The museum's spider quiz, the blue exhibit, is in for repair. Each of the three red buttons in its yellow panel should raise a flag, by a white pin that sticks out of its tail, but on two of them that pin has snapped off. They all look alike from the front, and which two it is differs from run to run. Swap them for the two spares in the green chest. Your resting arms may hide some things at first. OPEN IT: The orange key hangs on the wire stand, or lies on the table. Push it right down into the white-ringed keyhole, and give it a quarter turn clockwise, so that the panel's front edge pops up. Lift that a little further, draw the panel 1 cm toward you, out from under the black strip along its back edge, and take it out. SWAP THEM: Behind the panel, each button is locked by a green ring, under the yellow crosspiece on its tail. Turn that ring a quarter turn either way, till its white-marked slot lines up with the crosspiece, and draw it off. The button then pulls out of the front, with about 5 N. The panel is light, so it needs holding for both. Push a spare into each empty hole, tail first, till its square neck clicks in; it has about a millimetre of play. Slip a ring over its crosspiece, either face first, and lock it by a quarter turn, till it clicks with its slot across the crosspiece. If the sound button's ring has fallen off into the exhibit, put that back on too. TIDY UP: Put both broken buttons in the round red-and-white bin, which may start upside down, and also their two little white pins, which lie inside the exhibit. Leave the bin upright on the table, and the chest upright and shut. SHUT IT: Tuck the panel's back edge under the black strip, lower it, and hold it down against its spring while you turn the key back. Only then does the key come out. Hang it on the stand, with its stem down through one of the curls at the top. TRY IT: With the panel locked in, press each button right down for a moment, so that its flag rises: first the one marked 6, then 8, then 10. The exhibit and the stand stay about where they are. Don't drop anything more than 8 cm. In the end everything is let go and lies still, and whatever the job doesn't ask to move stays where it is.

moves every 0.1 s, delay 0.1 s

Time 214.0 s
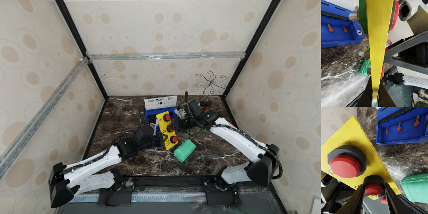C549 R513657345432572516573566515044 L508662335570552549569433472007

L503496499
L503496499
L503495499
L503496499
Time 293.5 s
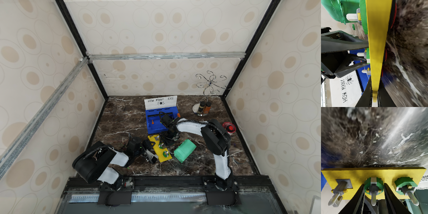C549 R500711342457587477546499411039 L488709345567550554455586476007

R502499501
R502500501
R502500501
hold
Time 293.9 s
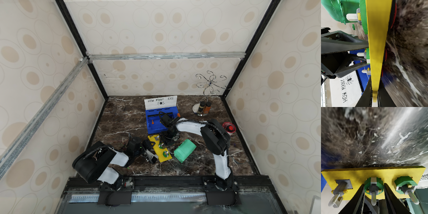C549 R500711342458588476545497411039 L488709345567550554455586476007

R501499501501500499521
R501499501501500499521
R501499501501500500516
R499496501
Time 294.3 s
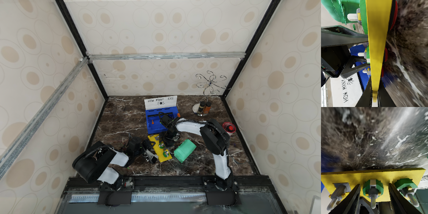C549 R501711342460588476544496410059 L488709345568550554455586477007

R499496501
R499496501
R501493502
R502490503
R506482505
R510474507
R511467508
R512463511503499502500
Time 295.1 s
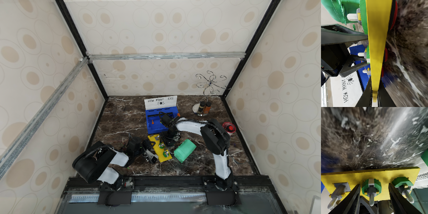C549 R503710342461589475544494410059 L488709345568550554455586477007

R508471507503498502500
R505480503502498502500
R504488501
R503490501
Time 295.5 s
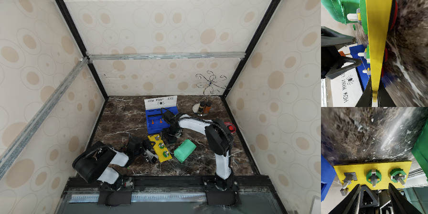C549 R504704344461589476544495410059 L488709345568550554455586477007

R501490502502499502500
R501490503502499503500
R500490503502499503500
R500492503
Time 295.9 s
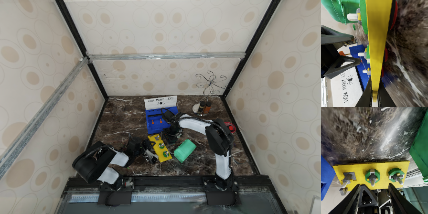C549 R505703344461589476544495410059 L488709345568550554455586477007

R499495501
R498498500
hold
R498499500
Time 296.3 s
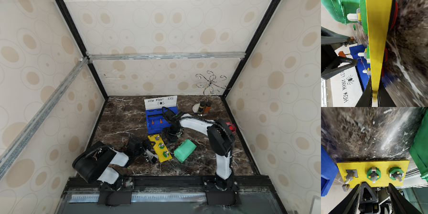C549 R505702345460589477545497411059 L488709345568550554455586477007

hold
hold
hold
hold
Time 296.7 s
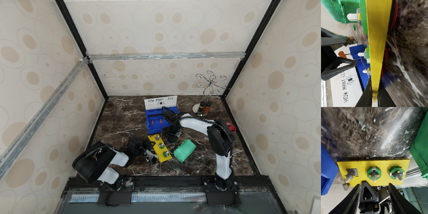C549 R505701345459588477545498411059 L488709345568550554455586477007

R512494504501496499500
R524487509503492498500
R535481513505488498500
R541478512506485498500
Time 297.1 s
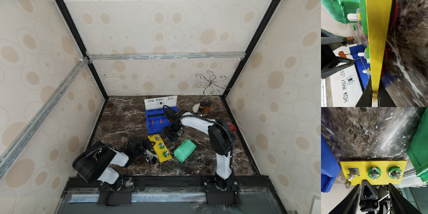C549 R508699347460589477548499412059 L488709345568550554455586477007

R542479508506483497500
R543481506506481496500
R545484506506479495500
R541488504505481495500
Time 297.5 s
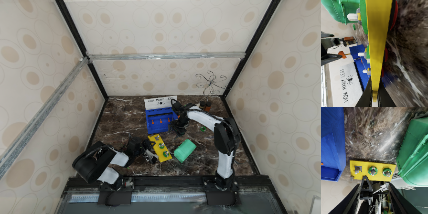C549 R518692352461589477557504418059 L488709345568550554455586477007

R543489503506479494500
R545490502506477494500
R537492501505481495500
R539493503506480495500
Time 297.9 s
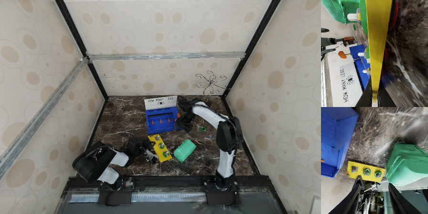C549 R531688356468592476572507431059 L488709345568550554455586477007

R542494503507477495500
R545496504508475494500
R548497505509474494500
R546501505509473494500
